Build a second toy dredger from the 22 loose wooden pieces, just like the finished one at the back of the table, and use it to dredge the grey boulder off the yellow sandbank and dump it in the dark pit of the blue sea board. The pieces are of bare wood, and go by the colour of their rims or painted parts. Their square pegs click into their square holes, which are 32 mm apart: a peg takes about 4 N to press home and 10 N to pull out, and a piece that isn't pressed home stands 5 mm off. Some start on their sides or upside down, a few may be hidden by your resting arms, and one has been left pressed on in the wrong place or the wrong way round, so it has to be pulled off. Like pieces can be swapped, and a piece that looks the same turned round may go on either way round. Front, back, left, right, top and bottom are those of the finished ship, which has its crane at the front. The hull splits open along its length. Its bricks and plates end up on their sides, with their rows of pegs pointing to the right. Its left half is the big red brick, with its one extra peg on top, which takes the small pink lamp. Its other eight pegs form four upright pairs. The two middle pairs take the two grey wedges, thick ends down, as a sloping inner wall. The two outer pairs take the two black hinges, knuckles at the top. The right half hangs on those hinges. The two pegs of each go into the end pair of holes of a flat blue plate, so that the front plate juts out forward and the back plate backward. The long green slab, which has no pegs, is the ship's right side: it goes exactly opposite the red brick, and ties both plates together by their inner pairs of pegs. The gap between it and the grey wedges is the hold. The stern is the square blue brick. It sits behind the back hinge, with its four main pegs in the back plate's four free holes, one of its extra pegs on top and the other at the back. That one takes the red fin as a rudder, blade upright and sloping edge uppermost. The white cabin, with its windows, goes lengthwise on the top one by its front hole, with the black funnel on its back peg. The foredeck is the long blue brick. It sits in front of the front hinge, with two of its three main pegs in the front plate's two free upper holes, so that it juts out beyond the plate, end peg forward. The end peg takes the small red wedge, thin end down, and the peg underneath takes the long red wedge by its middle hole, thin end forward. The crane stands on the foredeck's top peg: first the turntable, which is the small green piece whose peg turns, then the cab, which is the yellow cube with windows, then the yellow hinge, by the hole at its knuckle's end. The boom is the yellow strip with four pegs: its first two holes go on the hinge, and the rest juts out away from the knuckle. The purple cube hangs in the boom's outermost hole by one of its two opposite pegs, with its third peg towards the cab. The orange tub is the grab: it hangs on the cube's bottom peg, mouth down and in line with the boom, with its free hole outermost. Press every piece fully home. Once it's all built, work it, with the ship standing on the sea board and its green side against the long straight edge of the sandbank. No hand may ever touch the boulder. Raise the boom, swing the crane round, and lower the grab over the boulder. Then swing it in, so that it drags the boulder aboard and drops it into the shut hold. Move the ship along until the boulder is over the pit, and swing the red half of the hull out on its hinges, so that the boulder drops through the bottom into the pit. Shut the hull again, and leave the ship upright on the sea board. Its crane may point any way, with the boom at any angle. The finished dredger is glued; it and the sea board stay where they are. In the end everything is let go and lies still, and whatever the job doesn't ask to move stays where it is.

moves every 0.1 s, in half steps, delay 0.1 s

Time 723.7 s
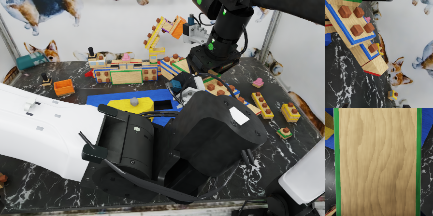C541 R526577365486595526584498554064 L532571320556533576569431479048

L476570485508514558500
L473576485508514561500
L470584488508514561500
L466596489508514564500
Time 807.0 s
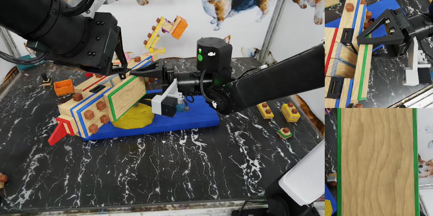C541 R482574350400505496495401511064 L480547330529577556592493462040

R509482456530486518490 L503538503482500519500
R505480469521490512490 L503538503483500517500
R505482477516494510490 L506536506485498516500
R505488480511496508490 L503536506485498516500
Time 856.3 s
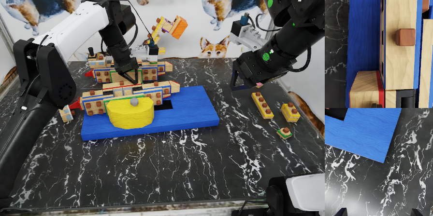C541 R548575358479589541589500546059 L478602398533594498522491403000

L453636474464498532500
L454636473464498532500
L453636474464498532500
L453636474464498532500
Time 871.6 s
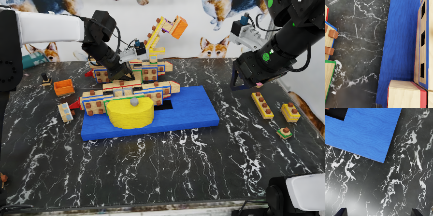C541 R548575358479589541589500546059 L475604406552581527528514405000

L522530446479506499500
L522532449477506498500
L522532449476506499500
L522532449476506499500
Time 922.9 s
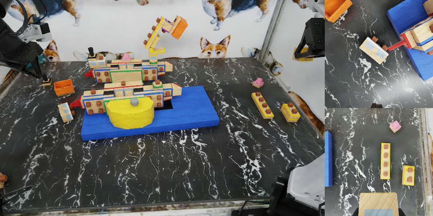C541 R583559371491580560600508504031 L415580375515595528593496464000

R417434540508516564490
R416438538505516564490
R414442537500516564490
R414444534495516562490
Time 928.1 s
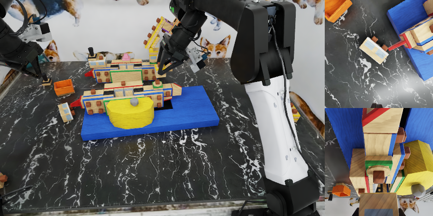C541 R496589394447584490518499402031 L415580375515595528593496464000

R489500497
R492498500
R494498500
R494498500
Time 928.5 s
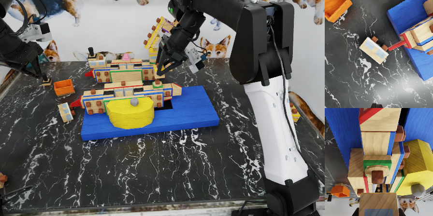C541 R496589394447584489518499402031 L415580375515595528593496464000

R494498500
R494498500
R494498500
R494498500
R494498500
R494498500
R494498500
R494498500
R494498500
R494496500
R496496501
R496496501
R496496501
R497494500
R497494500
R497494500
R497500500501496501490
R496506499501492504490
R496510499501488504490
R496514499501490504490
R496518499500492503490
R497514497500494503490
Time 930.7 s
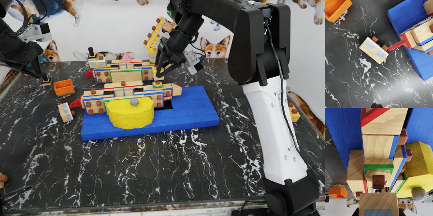C541 R495591394447584488520499402032 L415580375515595528593496464000

R499512496
R500510494
R499506496
R500506494
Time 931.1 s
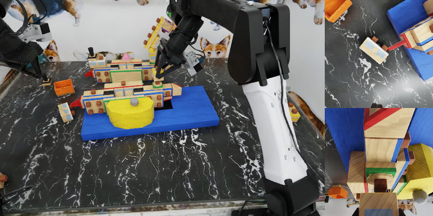C541 R495592395447584488521499402032 L415580375515595528593496464000

R500506494
R500506494
R500506494
R500506494
R500504494
R500504494
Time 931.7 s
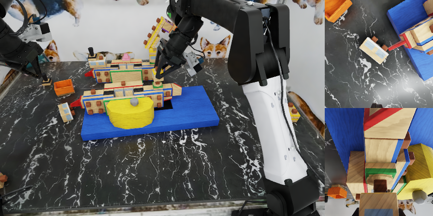C541 R495592394447584488521499402032 L415580375515595528593496464000

R500504494
R501502496
hold
hold
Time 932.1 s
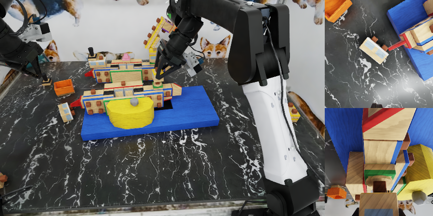C541 R495592394447584487522499402032 L415580375515595528593496464000

hold
hold
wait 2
R500504497
R501506499
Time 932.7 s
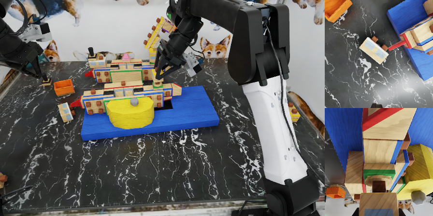C541 R495593394446583487523499403032 L415580375515595528593496464000

R501506499
R501504501
R504504501
R504504501
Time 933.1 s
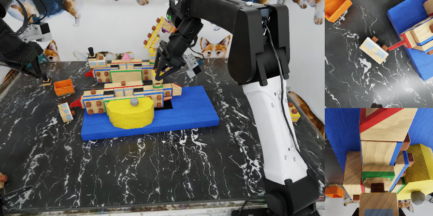C541 R494593394445582486523499403032 L415580375515595528593496464000

R506506500
R506508500
R506512500
R507514498
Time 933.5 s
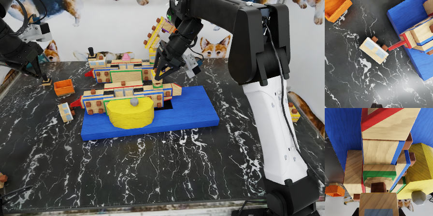C541 R494593394444582486523499403032 L415580375515595528593496464000

R507514498
R507514498501500493490
R507514498501500493490
R507514498501500493490
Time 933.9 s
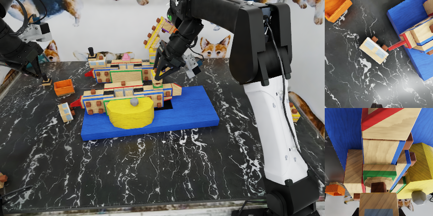C541 R494593394444582487523500403032 L415580375515595528593496464000

R507514498501500493490
R508514500500500492490
R508514500500500492490
R508514500500500492490
R508500500500500492490
R508488500500502492490
R507488501500502492490
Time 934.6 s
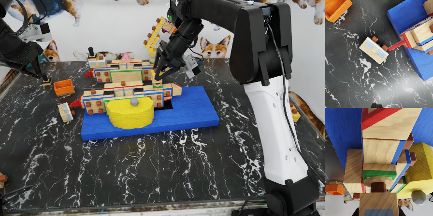C541 R494592394444582486523500403032 L415580375515595528593496464000

R506488503501502493490
R506498500500502494490
R506506500500502494490
R504508501500500494490
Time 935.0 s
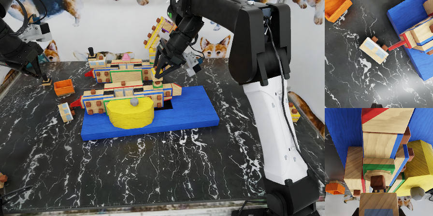C541 R494591394444582487523500403032 L415580375515595528593496464000

R504508501500500494490
R504506501
R504506501500502494490
R504504501500502494490
R504504501
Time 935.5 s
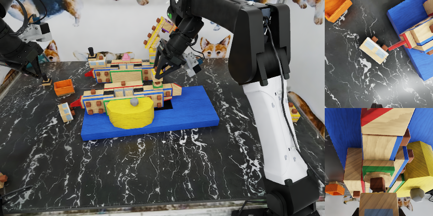C541 R494592394445582486523500403032 L415580375515595528593496464000

R504504501
R504504501
R504502501
R504502501
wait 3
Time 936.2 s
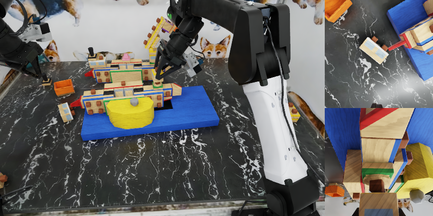C541 R495592394446583486523499403032 L415580375515595528593496464000

hold
R500498503
R499496501
R499496501
hold
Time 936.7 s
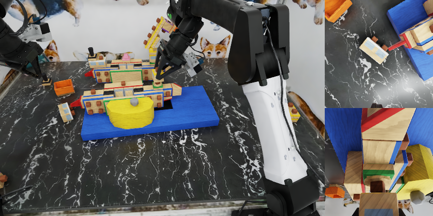C541 R495592394446583486523499403032 L415580375515595528593496464000

hold
hold
hold
hold
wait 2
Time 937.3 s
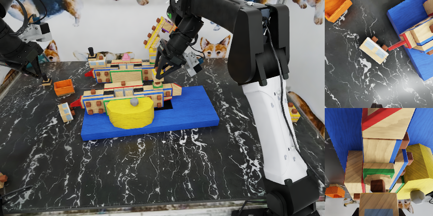C541 R495592394446583487523499403032 L415580375515595528593496464000

hold
R500506500
R499510499
R500512500
R500514500
R500508500
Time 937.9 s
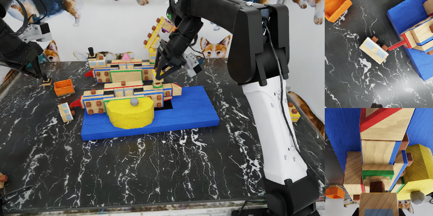C541 R495593394447583486523498403032 L415580375515595528593496464000

R500506500
R500508500
R500510500
R501512499
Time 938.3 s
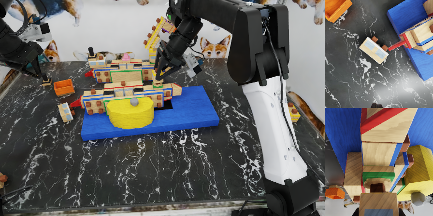C541 R495593394446583487523499403032 L415580375515595528593496464000

R501514499
R501514499
R501514499
R501514499
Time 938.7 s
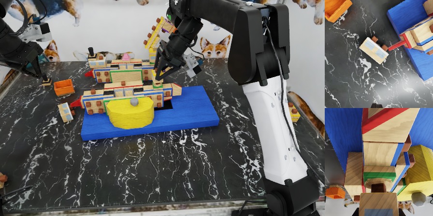C541 R495593394446583487522499403032 L415580375515595528593496464000

R501514499
R503514497
R501514499
R501514499
R501514499
R503500497
R504488499
R504488499
R504488499
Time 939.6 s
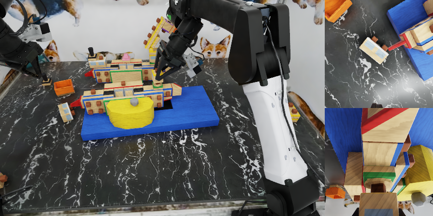C541 R495593394446583487522499403032 L415580375515595528593496464000

R503496500
R503500500
hold
hold
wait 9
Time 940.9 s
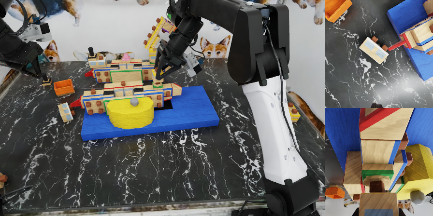C541 R495592394446583487523499403032 L415580375515595528593496464000

hold
hold
R501500501
R503500503
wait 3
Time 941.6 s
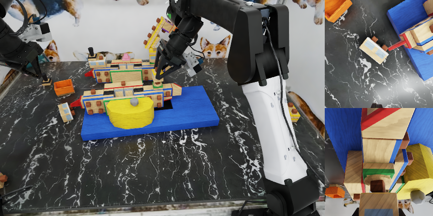C541 R495592394446583486523499403032 L415580375515595528593496464000

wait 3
R501504501
R503508503
R503508503
R503510503
R503510503
R503510503
R503512503
R503516503
R503518503
R503518503
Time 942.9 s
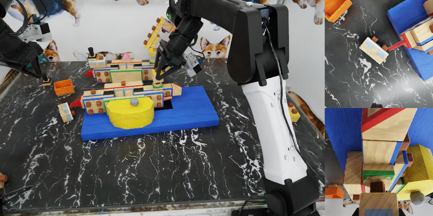C541 R495593394446583486524499403032 L415580375515595528593496464000

R503514503
R504514501
R503514500
R504514499
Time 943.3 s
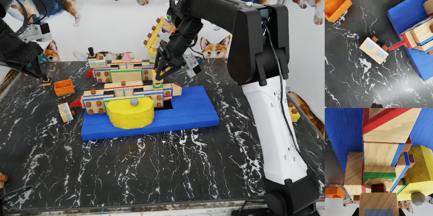C541 R495593394445582486523499403032 L415580375515595528593496464000

R503512500
R504512501
R504512501
R503512500
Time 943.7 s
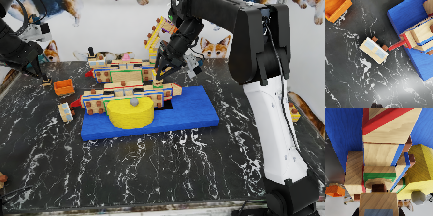C541 R495593394444582486523499403032 L415580375515595528593496464000

R503512500
R503512500
R506512500
R506512500
R504500501
R504486501
R504486501
R503488500
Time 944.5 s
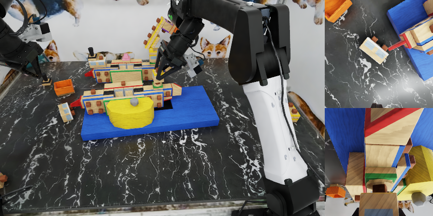C541 R495593395446583487523500403032 L415580375515595528593496464000

R501492493
R500494494
R499494496
R499492496
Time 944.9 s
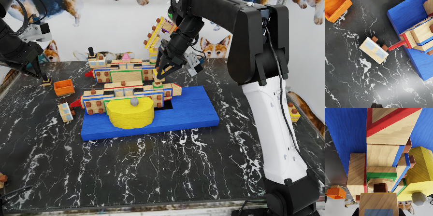C541 R496593395447584487523499403032 L415580375515595528593496464000

R499492496
R499492496
R499492496
R499492496
R499492499
R499492499
R499492499
R497492500
R497492500
R497492500
R497494500
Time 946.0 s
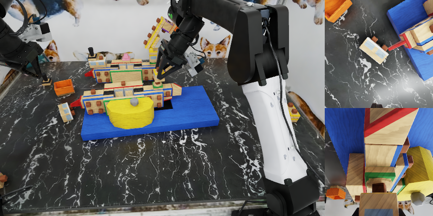C541 R496592395447584487523499403032 L415580375515595528593496464000

R496494499
R496494499
R497494500
R499494499
R497494500
R497494500
R497494500
R497494500
R497494500
R497494500
R492492506506484503490
R488490513510470504490
R485508516507470504490
R490528502501476501490
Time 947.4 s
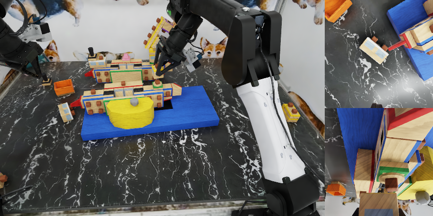C541 R494592400447584487532506405031 L415580375515595528593496464000

R496538487493482499490
R494530489494486500490
R491524494496490501490
R491522497496492501490
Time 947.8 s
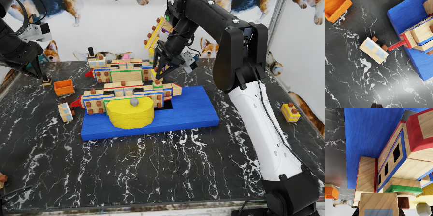C541 R494596400448584484537505407031 L415580375515595528593496464000

R490526499496494501490
R490532499496494501490
R491538497494494500490
R490542499496494499490
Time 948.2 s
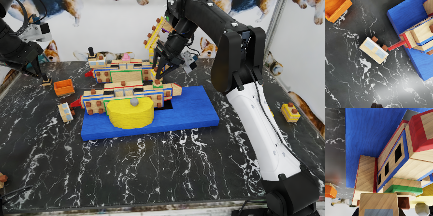C541 R494596400447583482538505408031 L415580375515595528593496464000

R490542499496494496490
R492542500496494496490
R492542500496496496490
R491542497494496494490
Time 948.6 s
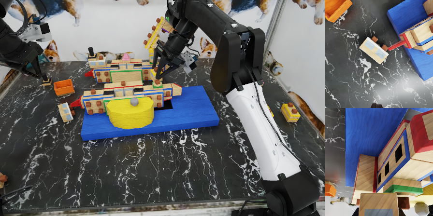C541 R494596400446582482539505408031 L415580375515595528593496464000

R491542497494496494490
R491540497496496496490
R491542497496496496490
R491542497496496496490
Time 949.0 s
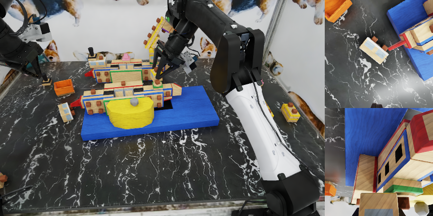C541 R494596400446582482539505408031 L415580375515595528593496464000

R490540499497496494490
R490542499497496494490
R490540499497496494490
R490554499496492493490
R490566496496488493490
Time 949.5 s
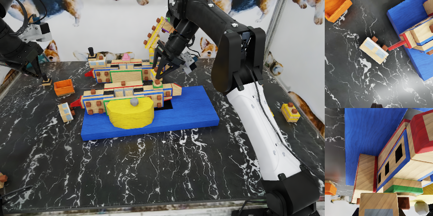C541 R494596400445582481539505408031 L415580375515595528593496464000

R490568499496488493490
R490570496496486493490
R490570496496488490490
R490572496496488490490
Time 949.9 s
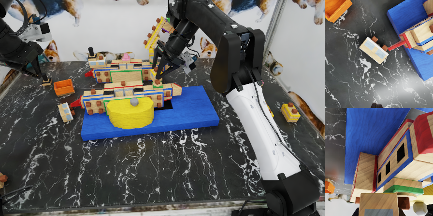C541 R494596400445581481542507410031 L415580375515595528593496464000

R493582496493488490490
R493590496491488489490
R493594496490490487490
R493578496493492487490
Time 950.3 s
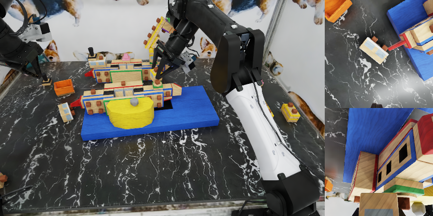C541 R493596399444581481544509411031 L415580375515595528593496464000

R493564496496492487490
R493566496496492487490
R493566496496492487490
R493566496496492487490
R493566496496494487490
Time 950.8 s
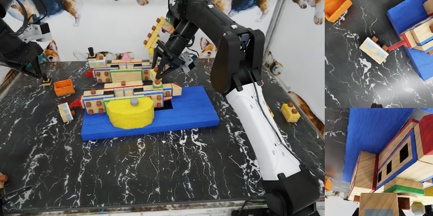C541 R493596399444581481545509411031 L415580375515595528593496464000

R493566496496494487490
R493566496496494487490
R493566499496494487490
R491566497494494486490
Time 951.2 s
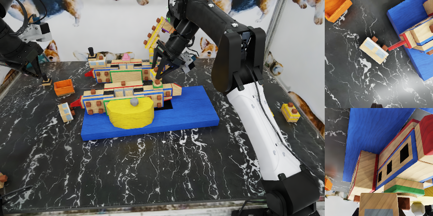C541 R493596399444581481545510411031 L415580375515595528593496464000

R493566496494494486490
R493566496496494487490
R493566496496494487490
R493566496496494487490
